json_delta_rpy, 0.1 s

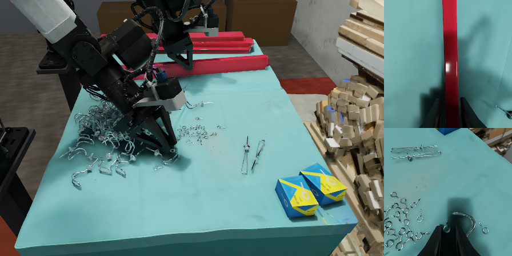R 316 -202 19, 62 -43 -65, -56 -83 2, 20. L 372 86 35, 41 4 -91, 9 -100 -1, 25. Camera 331 -604 391, 6 76 -64, 100 -7 0

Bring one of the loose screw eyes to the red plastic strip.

{"right": {"position": {"x": -0.4, "y": 0.4, "z": -1.6}, "grip": 0.20}, "left": {"grip": 0.25}}
